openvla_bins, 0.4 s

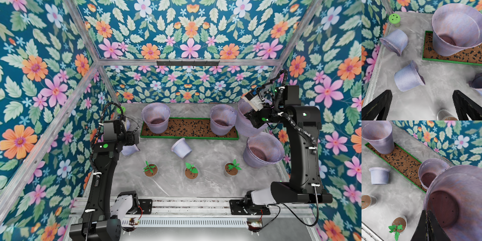R 306 -23 661, -33 -3 94, 81 -53 26, 4. L -279 77 754, -6 -11 99, 100 -6 5, 90. Camera 890, 0 -62 -79

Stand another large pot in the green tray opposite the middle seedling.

89 108 139 129 107 105 1 128 128 128 128 128 128 254
